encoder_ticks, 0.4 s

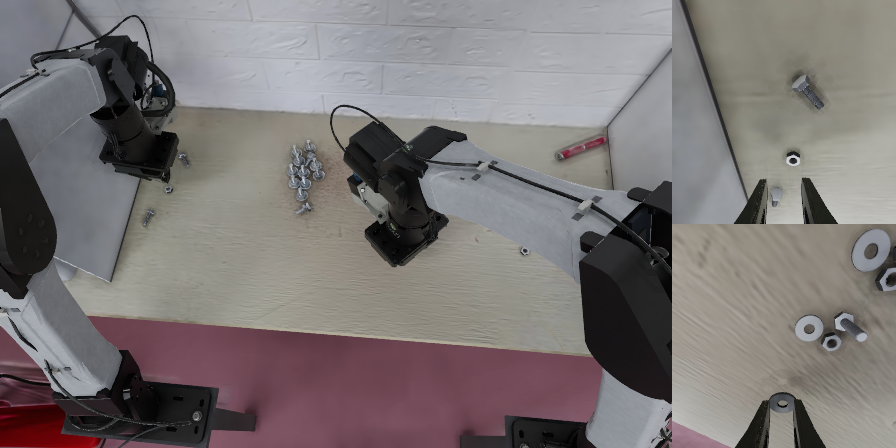R joints 45 115 83 -59 -1 1, 259 -49 35, -1 0 -100, 69 -72 -1, 19. L joints 6 112 81 -58 -3 10, 360 359 43, 1 6 -100, -7 -100 -6, 26. Camera -4 1 703, 41 7 -91, 9 -100 -4
2558,3351,2995,1377,2041,2059,19,2117,3319,2970,1383,2012,2167,26

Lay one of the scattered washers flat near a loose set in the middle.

2561,3351,2998,1376,2039,2062,14,2118,3327,2963,1381,2035,2152,26
